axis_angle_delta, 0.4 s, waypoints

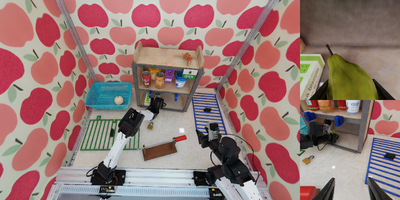R 218 -237 205, 90 27 -33, 28 -96 0, 54. L 582 3 38, 94 -13 -33, -13 -99 0, 62. Camera -94 55 867, 62 1 -78, 2 -100 0

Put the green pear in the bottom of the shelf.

right position: 0.0 0.0 0.0; gripper: 5.5
left position: 0.1 -0.1 0.0; rotation: -0.66 -0.75 0.00 1.2; gripper: 7.7
